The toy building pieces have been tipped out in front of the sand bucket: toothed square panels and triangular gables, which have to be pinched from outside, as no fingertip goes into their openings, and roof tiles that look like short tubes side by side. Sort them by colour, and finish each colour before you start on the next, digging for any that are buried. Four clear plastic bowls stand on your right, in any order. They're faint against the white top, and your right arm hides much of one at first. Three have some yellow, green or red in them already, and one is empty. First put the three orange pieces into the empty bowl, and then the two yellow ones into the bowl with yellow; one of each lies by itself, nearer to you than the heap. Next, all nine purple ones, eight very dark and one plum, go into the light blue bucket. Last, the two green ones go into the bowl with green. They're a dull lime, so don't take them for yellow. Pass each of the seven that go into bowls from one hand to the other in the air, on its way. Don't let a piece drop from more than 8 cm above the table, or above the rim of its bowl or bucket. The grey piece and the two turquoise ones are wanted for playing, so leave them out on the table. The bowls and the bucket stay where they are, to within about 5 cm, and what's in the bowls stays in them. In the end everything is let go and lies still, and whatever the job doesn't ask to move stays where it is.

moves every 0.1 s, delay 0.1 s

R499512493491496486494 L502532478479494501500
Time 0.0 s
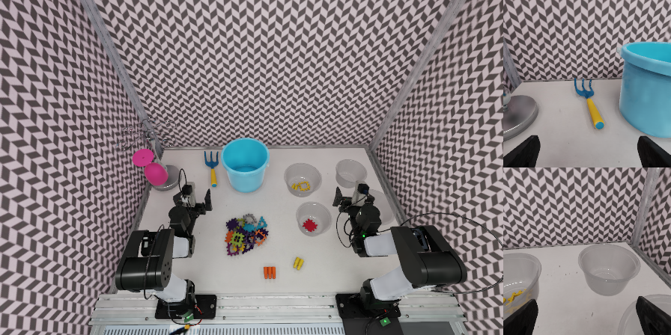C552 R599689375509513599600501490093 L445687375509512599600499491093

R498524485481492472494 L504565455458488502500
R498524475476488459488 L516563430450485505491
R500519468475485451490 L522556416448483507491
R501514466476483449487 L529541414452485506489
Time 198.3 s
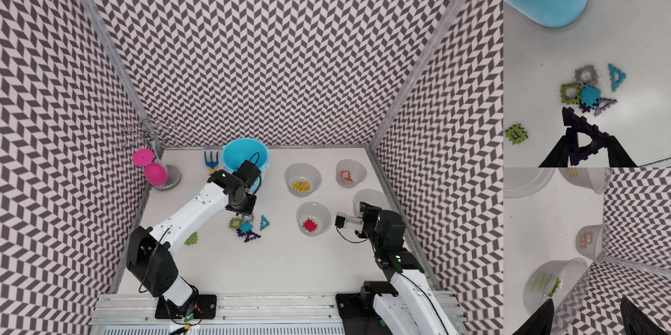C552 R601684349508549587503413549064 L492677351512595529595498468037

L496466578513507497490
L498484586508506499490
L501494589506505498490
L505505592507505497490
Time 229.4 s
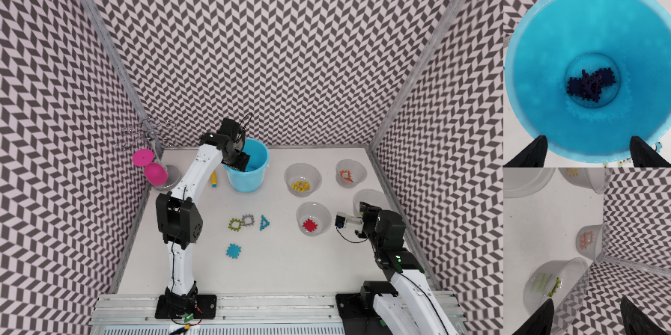C552 R601684349508549587503413548064 L482671393516589543592502461079

L445511420487482498500
L447528424483479499500
L448536427482477500500
L450541430481476501500
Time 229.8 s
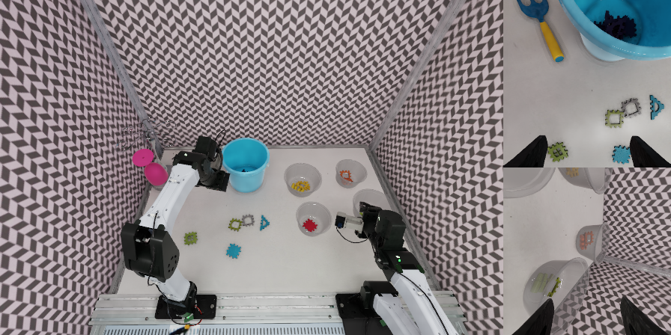C552 R601684349508549587503413548064 L464676368510594533598496480079

L451544429481476501500
L451543430481476502500
L450543430481476502500
L458536439484480502500
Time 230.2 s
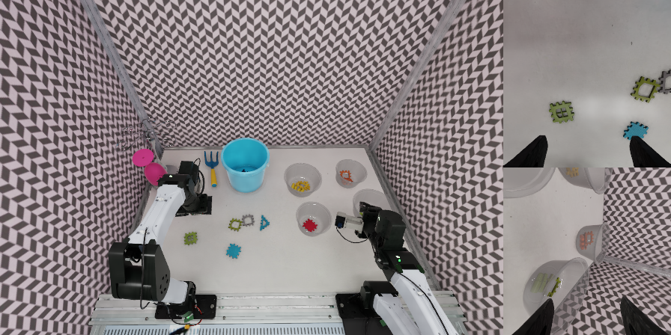C552 R601684349508549587503413548064 L448692347504599514600495507079

L465531447486483502500
L481516467491491502500
L491505482496496502500
L497498491
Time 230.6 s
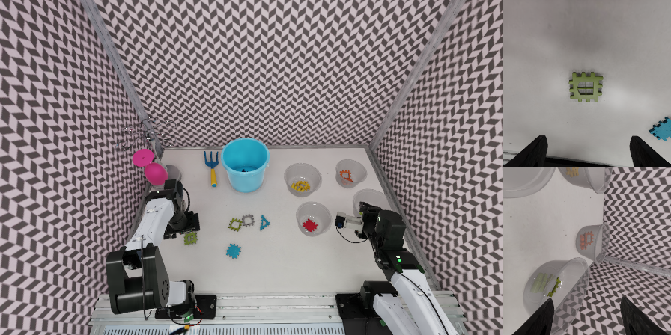C552 R601684349508549587503413548064 L438701333503600501597497526079

L498498491
L498498491
L498498490
L498498491
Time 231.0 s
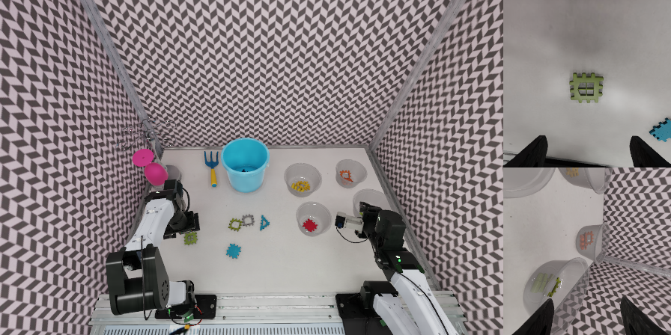C552 R601684349508549587503413548064 L437701334502600502597497526079

L498499492497500501500
L499500494
L499500496
L500500498
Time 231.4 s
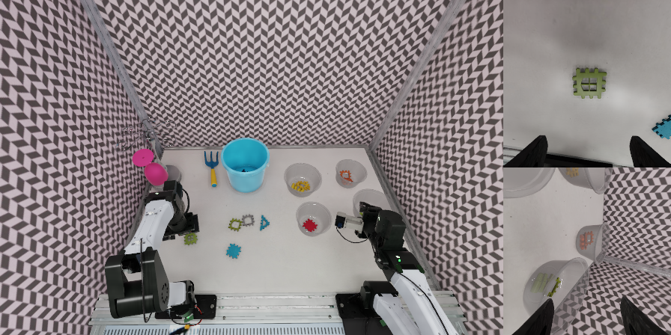C552 R601684349508549587503413548064 L437701332501600500597499526079

hold
hold
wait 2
L498512515505501500500
L496524529509501501500
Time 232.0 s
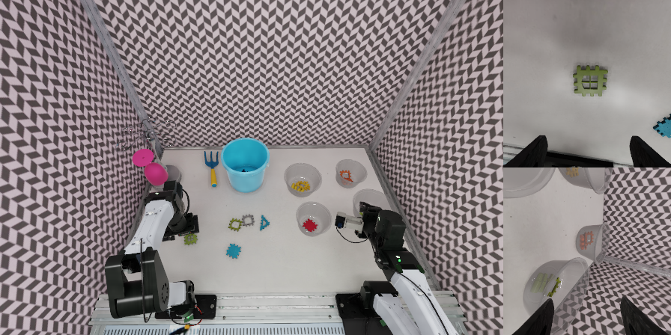C552 R601684349508549587503413548064 L437701331501600500597499526079

L496541532508501501500
L497551531505501501500
L498545521503501500500
L499536513502501500500
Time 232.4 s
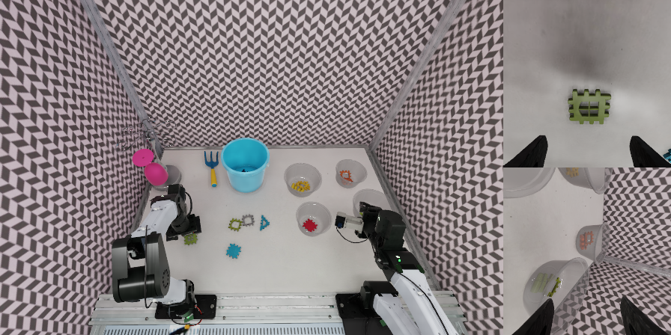C552 R601684349508549587503413548064 L436713336501600500597499526079

L500524505502501500500
L501519500500501500500
L501513500
L500508502
